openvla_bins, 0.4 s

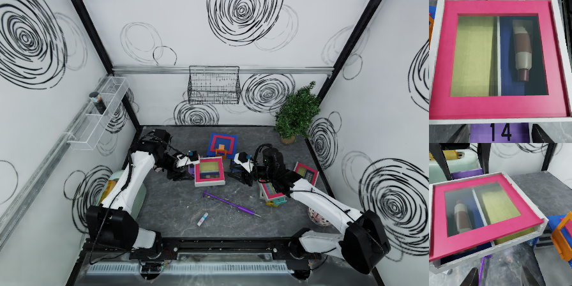R 74 121 757, -90 3 44, 28 -73 62, 39. L -101 124 752, 61 46 65, 10 77 -64, 56. Camera 888, 1 -64 -77

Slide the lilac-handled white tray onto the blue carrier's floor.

155 193 153 104 193 93 108 130 127 127 128 130 127 111
